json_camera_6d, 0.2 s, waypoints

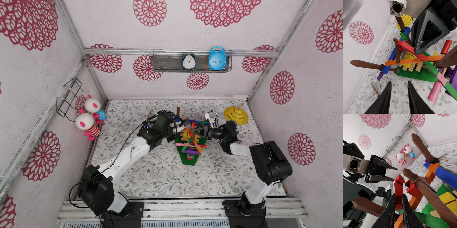R 124 90 829, -99 -11 6, 8 -10 99, 14. L 34 76 811, 52 -5 85, 37 91 -17, 33. Camera 909, 2 -62 -79
{"right": {"position": [0.124, 0.090, 0.829], "rotation": [0.107, -0.988, -0.112, 0.077, -0.105, 0.992], "gripper": 0.014}, "left": {"position": [0.034, 0.076, 0.811], "rotation": [0.769, -0.407, -0.493, 0.374, 0.912, -0.170], "gripper": 0.033}}

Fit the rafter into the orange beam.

{"right": {"position": [0.126, 0.088, 0.826], "rotation": [0.116, -0.984, -0.136, 0.081, -0.127, 0.989], "gripper": 0.000}, "left": {"position": [0.034, 0.077, 0.812], "rotation": [0.769, -0.407, -0.493, 0.374, 0.912, -0.170], "gripper": 0.034}}
